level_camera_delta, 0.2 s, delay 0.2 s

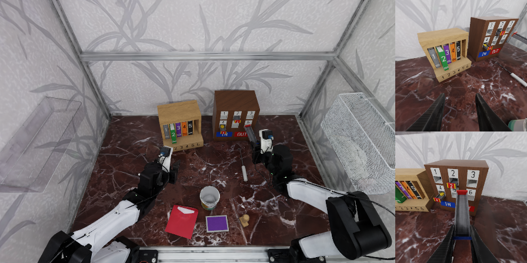R 253 722 536, -25 26 93, 97 1 26, 28. L -103 722 446, 31 35 89, 94 0 -33, 51. Camera 889, 0 77 64, 100 0 0

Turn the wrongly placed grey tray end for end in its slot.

R510496525500502500472 L500500500500500500501
